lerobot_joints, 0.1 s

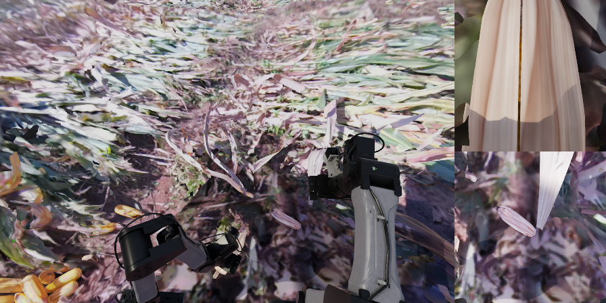R joints -13 77 99 -85 -5 -12, 274 -293 477, 45 -1 -89, 1 -100 1, 92. L joints -57 101 27 14 -6 -28, 188 -2 119, 35 -35 -87, -50 -86 14, 83. Camera -113 -19 1023, 70 5 -71, 6 -100 -1
{"right_j1.pos": -12.6, "right_j2.pos": 76.5, "right_j3.pos": 98.5, "right_j4.pos": -84.8, "right_j5.pos": -4.7, "right_j6.pos": -11.9, "right_grip.pos": 100, "left_j1.pos": -57.4, "left_j2.pos": 101.4, "left_j3.pos": 27.3, "left_j4.pos": 14.1, "left_j5.pos": -5.9, "left_j6.pos": -28.2, "left_grip.pos": 90}

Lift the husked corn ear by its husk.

{"right_j1.pos": -12.6, "right_j2.pos": 76.5, "right_j3.pos": 98.5, "right_j4.pos": -84.8, "right_j5.pos": -4.7, "right_j6.pos": -11.9, "right_grip.pos": 100, "left_j1.pos": -57.2, "left_j2.pos": 101.4, "left_j3.pos": 27.1, "left_j4.pos": 13.6, "left_j5.pos": -5.6, "left_j6.pos": -28.2, "left_grip.pos": 76}
